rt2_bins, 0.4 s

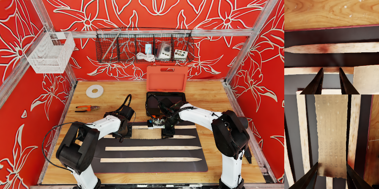R 296 -43 42, -2 26 -97, 100 -3 -3, 58. L 294 179 20, 20 0 -98, -2 -100 -1, 37. Camera -124 69 875, 65 0 -76, -1 -100 -1

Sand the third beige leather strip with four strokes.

0 127 126 120 128 128 128 144 128 128 128 128 128 128 157
